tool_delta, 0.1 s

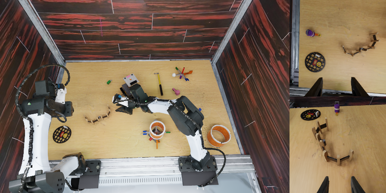R -149 855 418, -87 49 1, 2 1 100, 33. L -361 706 328, -4 93 37, 99 1 11, 46. Camera 936, 1 86 50, 100 -1 0

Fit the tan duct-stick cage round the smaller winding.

R500501516501501499499 L500500500500500500501
